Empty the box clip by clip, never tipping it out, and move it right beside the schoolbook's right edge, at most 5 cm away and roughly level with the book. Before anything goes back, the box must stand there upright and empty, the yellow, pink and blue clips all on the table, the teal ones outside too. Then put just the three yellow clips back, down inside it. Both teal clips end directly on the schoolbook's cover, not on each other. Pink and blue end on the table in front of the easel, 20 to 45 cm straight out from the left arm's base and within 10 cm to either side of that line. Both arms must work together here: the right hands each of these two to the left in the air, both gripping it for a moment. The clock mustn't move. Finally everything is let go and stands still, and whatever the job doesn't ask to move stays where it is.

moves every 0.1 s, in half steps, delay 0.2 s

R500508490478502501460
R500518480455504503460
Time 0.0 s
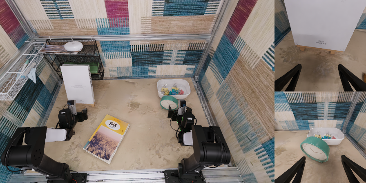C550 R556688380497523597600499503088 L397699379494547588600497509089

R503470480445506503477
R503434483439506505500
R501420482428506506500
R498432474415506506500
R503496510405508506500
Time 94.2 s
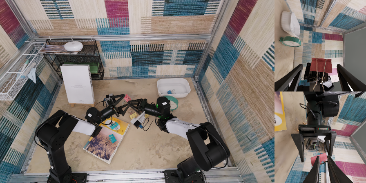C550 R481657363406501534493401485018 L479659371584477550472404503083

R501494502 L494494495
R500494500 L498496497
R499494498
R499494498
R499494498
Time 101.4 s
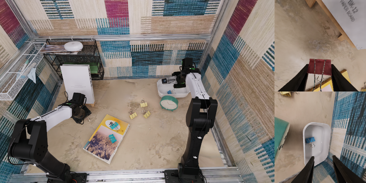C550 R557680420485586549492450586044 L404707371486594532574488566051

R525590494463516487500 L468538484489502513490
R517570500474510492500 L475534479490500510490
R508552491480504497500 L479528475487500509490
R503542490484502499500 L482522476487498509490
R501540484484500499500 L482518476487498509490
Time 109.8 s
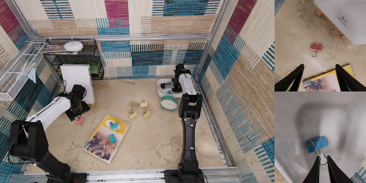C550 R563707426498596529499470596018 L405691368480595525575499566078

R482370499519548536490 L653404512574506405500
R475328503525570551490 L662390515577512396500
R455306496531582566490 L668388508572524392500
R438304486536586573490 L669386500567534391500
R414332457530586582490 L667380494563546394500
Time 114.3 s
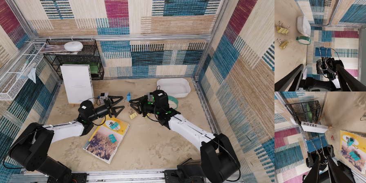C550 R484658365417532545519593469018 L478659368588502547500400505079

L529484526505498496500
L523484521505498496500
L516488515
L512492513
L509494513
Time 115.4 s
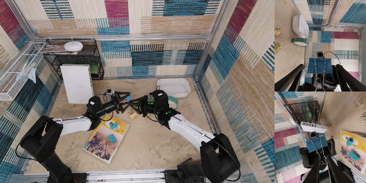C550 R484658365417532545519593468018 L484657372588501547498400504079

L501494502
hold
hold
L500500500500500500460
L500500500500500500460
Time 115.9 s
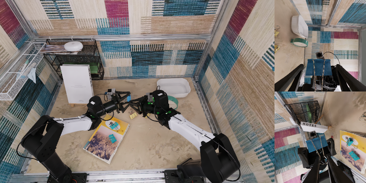C550 R484658365417532545519593468018 L484657373588499548498400503079

L500500500500500500460
L499498498503500500460
L499498498503500500460
L499498498502500499460
hold
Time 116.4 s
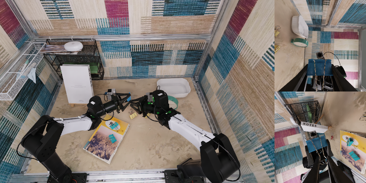C550 R484658365417532545519593469018 L484657373588500548498400504050

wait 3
L486498491
L470498483
L482500489
R504498502 L499498498
R505496504 L508494504
R505496504 L512494506
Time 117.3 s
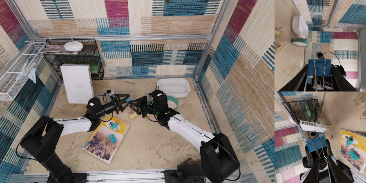C550 R483659364416533544520593469018 L483657372588499548497400504050

R505496504 L509494506
R502496503 L506494505
R501496502 L504494505
R501496502 L504494505
R501496502 L504494505
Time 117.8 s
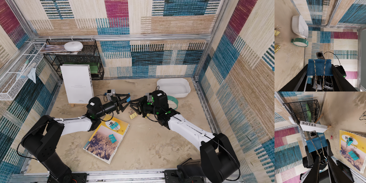C550 R483659365416533544520593469018 L484657372588499548497400504050

L504494505
L502494503
L501494502
L501496502
L500496500
L500496500
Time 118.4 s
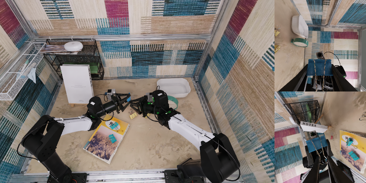C550 R484659365416532544519593469018 L484657373588499548497400504050

L500496500
L500496500
L500496500
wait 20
R499500498500500500529
R500500500500500500529
R500500500502500499523
L500506497
L499512496495502504490
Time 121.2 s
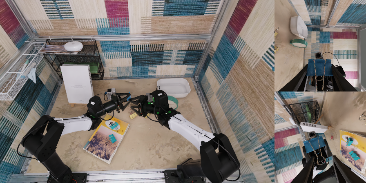C550 R484659365417533545519593467045 L484656373588498548497400502050

L500512497495502504490
L500512497495502504490
L500512497495502504490
R514502489500498497500 L486516491495502504490
R529506479497496492500 L472518486
R551492485505502479500 L436548477489490516490
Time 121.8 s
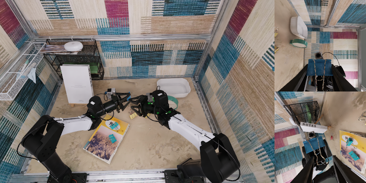C550 R484659365417533545519593467046 L484656373587498548497400502050

R568484495512506469500 L404580474481478529490
R569498553522510449500 L368610466472460553490
R567518607530514433500 L344626461467448569490
R561554644527512418500 L334634453460446581490
R561588651518510407500 L329646450454448589490
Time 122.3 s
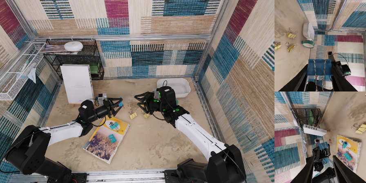C550 R494651368424538553531593477046 L470662367581513557510401508050

R568600646512504402500 L328658445444454593490
R573592643511500400500 L325666435437460596490
R585600629508494400500 L325656430434468596490
R594616614504490398500 L327632431434476593490
R604642590493486396500 L334608436434484589490
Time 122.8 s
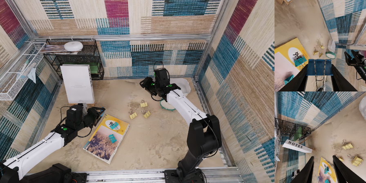C550 R504659401454560565573568488046 L441678359545556570548419534050

R609654577486484396500 L337598437431492585490
R601650560480482405500 L340602441424498579490
R596640549476482413500 L340604441420502574490
R578618539476484431500 L366600452432504555490
R567600533479486444500 L393594462447504539490
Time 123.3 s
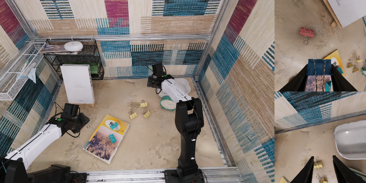C550 R523682421493578562599511496046 L409696353498591541573473563050

R547580520482490461500 L430582469465502523490
R534568512484494475500 L453570477479500513490
R520554503487498485500 L472558476486498508490
R513546498488500491500 L480556465485498506490
R510544493488502494500 L486546463484496505490
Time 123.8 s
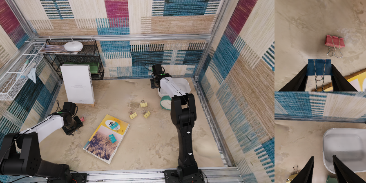C550 R530690428507581558599489503046 L397708351486596525576494565050

R508544491489502496500 L485536466485496506490
R507544492489502496500 L486530471485496506490
R507544492488502497500 L486528468485496506490
R507542492489502498500 L486530468484496505490
R505530494492502499500 L488530467484496505490
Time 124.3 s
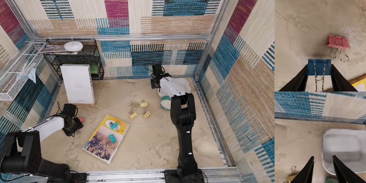C550 R531691428509581558599487504046 L396711351485596525576495564050

R505510496 L487526469485496503490
L491516477490496503490
L495506486494498502490
L498502494
L501502494
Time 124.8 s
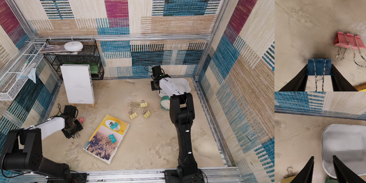C550 R532696427510584554599486504046 L395714348483597520575500566050

hold
hold
hold
hold
hold
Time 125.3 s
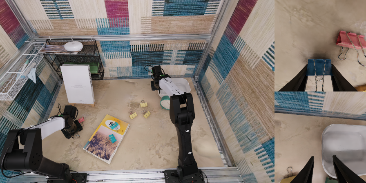C550 R532696427510584554599486504046 L394714347483597518575501566050

R501510514500502500500 L501500502500500500526
R503524528503504500500 L501500502500500500526
R504538536 L501498502500500500523
R506554535
R504550532 L502484489497498500500
R503538530 L503472478492498499500
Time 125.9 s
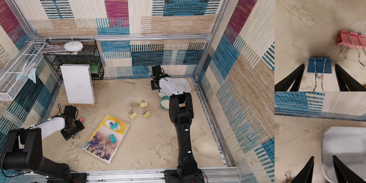C550 R533700430511584554599485502046 L394714347483597518575501566074

R499520526 L505442476493498500500
R497512522504500502500 L507412482497496500500
R496506518 L515396494
R495506514 L521398495504496499500
R496510508 L526418491503498500500
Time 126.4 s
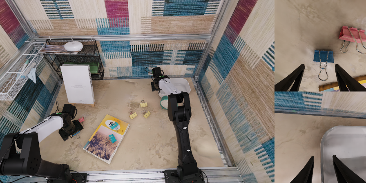C550 R534705433512584553599485501046 L395707344483598514575504566074

R496510505 L527432490
R496512505 L522446496503498500500
R497510502 L518456504507500500500
R498506504 L511468504507498500500
R496500505 L505474504507498500500
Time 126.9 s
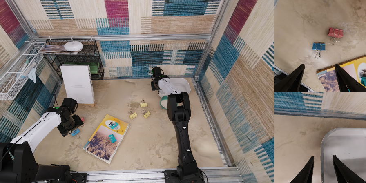C550 R534706434512584553599485501046 L400694344483597515575503566074

R496496505 L503478508507498500500
R498496504 L502480509507498500500
L502480509507500500500
L503480510508500501500
L502482509507500500500
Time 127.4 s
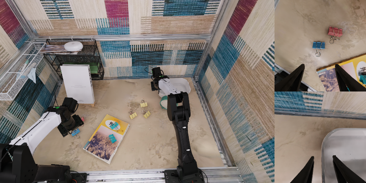C550 R533706435511584554599486502046 L400693343483597515575503566074

L502488506
L500494503
hold
hold
R499500498500500500460
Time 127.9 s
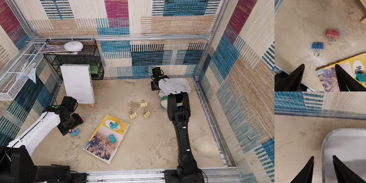C550 R533706435511584554599486502046 L401691345483597518575501566074

R499500498500500500460
R499500498500500500476
R500500497499500498495
hold
hold
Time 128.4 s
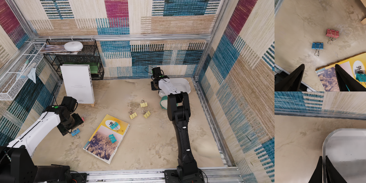C550 R533706435511584554599486502005 L401691345483597518575501566074

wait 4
R502492493496500498496
R503482488493502498496
R494462485492502496496
R485442486493502498496
R447424492499494498496
R408420490500484497496
R367436478502472499496
R347454468502464499496
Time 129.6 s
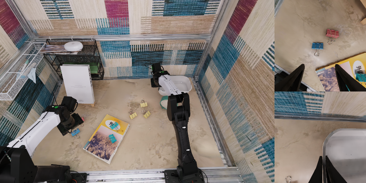C550 R531696434510584553599486502005 L401691345483597518575501566074

R349470450498456497496
R355470445500450497496
R364466434503442498496
R372458420507436500496
R385444401511430504496
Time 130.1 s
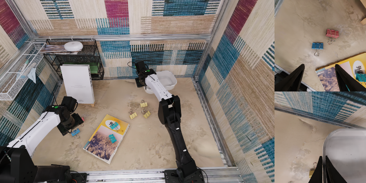C550 R501689427497584554595486527005 L401691345483597518575501566074

R390416395519428509496
R407402387522432513496
R421406382523438515496
R440424371519442513496
R454440367517446513496
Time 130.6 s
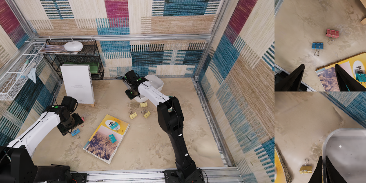C550 R483690403479587544577487563005 L401691345483597518575501566074

R466448363516456511496
R474450363514464512496
R481450363514470512496
R486452363514474512496
R494458363511482512496
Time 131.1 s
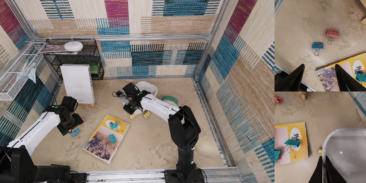C550 R478687373467587536557488581005 L401691345483597518575501566074

R498464365510490510496
R503472366509500508496
R507478368508506507496
R511484370507510510496
R514488373507512510496
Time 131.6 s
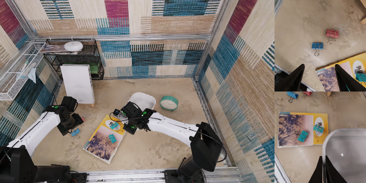C550 R478684341461586533546487588005 L401691345483597518575501566074

R510504378507510512496
R501516387506508515496
R496540424506506515496
R488552459506506515496
R484554492506508515496
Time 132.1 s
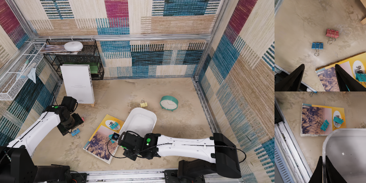C550 R479688312458585532542487590005 L401691345483597518575501566074

R481554504508506514496
R482548503506504511496
R486538501506502508496
R488522501506502508496
R492514503505500506496
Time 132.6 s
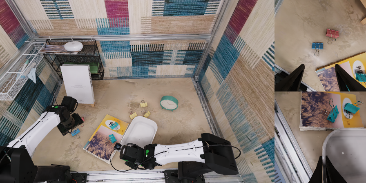C550 R480703308459585533544487589005 L401691345483597518575501566074

R495506504505502506496
R495500504506502505496
R495498504505502504496
R497498502505500504496
R497498502
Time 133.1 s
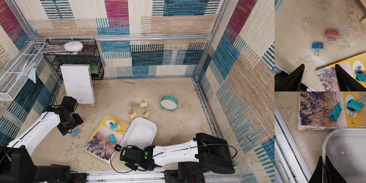C550 R480706308458585533544487589005 L401691345483597518575501566074

R498496501
R498496501
R498496501
R498494501
R500494503
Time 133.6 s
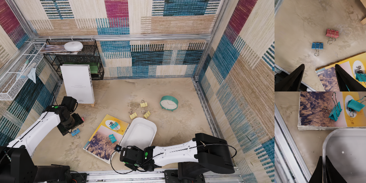C550 R479706308458584535544486589005 L401691345483597518575501566074

R498496501
R500496500
R500496500
hold
hold
hold
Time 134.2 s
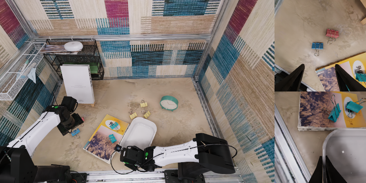C550 R479705308457583535545485588005 L401691345483597518575501566074

hold
R500500500500500500540
R500502500500500500540
R500502500497500500528
R500504497
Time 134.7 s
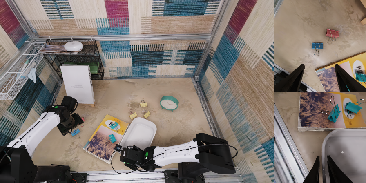C550 R479705309457583536545485588030 L401691345483597518575501566074

R500504497
R502504496
R502504496
R502504496
hold
hold
